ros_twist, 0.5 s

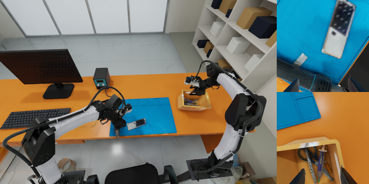R 448 -407 155, 33 38 -86, 91 -36 19, 49. L 293 83 88, 16 -33 -93, -86 -52 3, 67. Camera -78 -3 806, 64 -4 -76, -8 -100 -1

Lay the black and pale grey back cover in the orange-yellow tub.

right_twist: {linear: {x: -0.055, y: 0.133, z: -0.011}, angular: {x: -0.01, y: 0.13, z: 0.20}}
right_gripper: {position: 0.074}
left_twist: {linear: {x: -0.007, y: 0.123, z: 0.038}, angular: {x: -0.02, y: -0.03, z: 0.37}}
left_gripper: {position: 0.068}
